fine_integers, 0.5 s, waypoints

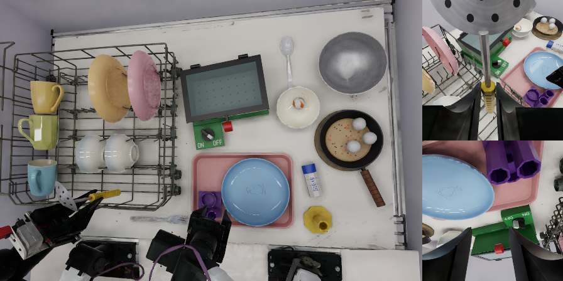R 156 -72 143, 18 1 -98, 25 97 5, 47. L 215 157 331, 70 -70 -13, -71 -71 -1, 16. Camera 288 -206 876, 8 19 -98, 0 -98 -19
15636,-7193,14318,3772,29404,470,4673,21461,15740,33139,18881,-7873,16615,1598

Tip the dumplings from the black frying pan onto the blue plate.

18598,-15206,14318,10256,28188,-188,4606,21441,15744,33128,18924,-7862,16550,0
